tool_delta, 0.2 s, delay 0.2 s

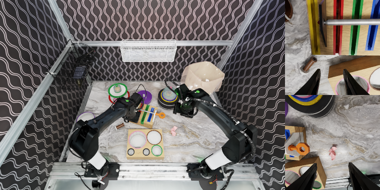R 232 698 414, -2 98 20, 96 7 -25, 65. L -70 754 412, 5 98 22, 95 2 -30, 47. Camera 870, -1 77 63, 100 1 0

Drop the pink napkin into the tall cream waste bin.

R454498545492482505501 L508494495497504502501
